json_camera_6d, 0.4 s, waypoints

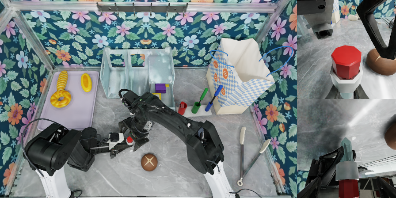R -85 181 775, -41 75 52, 66 63 -40, 92. L -88 203 819, 96 -5 29, 19 85 -50, 21. Camera 853, 1 -53 -85
{"right": {"position": [-0.085, 0.181, 0.775], "rotation": [0.628, -0.177, 0.757, 0.662, 0.634, -0.400], "gripper": 0.092}, "left": {"position": [-0.088, 0.203, 0.819], "rotation": [0.222, -0.531, -0.818, 0.195, 0.846, -0.496], "gripper": 0.021}}

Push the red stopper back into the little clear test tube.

{"right": {"position": [-0.062, 0.153, 0.751], "rotation": [0.632, -0.209, 0.746, 0.670, 0.631, -0.391], "gripper": 0.092}, "left": {"position": [-0.089, 0.207, 0.821], "rotation": [0.228, -0.551, -0.803, 0.193, 0.834, -0.517], "gripper": 0.011}}
